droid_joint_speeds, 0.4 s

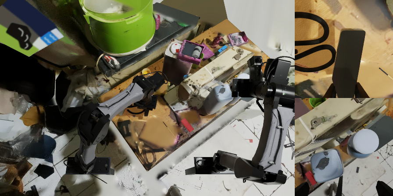R joints -13 75 100 -84 -5 -11, 277 -355 313, 51 0 -86, -1 -100 0, 92. L joints -45 115 95 -68 5 -34, 272 27 81, -2 -7 -100, -19 -98 8, 27. Camera -74 31 1054, 38 -1 -93, 0 -100 1

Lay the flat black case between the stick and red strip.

[0.00, 0.00, 0.00, 0.00, 0.00, 0.00, 0.00, -0.57, 0.46, 0.68, -0.14, -0.11, -1.74, 1.00]
